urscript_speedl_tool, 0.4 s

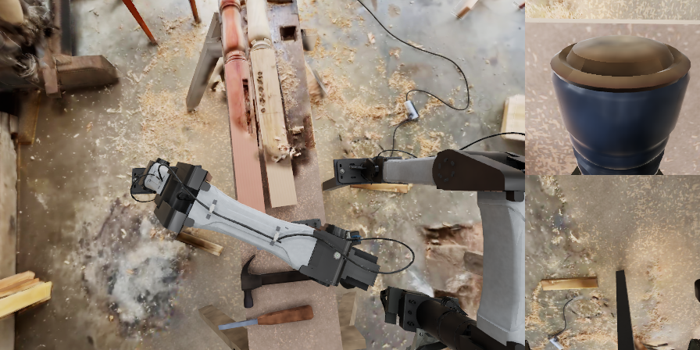R 313 575 -192, 0 100 -2, -99 0 17, 91. L 102 634 -69, 1 100 0, 12 0 -99, 33. Camera 1257, 0 99 15, 100 0 0

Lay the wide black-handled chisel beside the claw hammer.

speedl(in_tool([0.001, 0.000, 0.000, 0.00, 0.00, 0.00]), a=5) # right
rq_move(0) # right
speedl(in_tool([0.000, 0.000, 0.021, 0.00, 0.00, 0.00]), a=5) # left
rq_move(255) # left
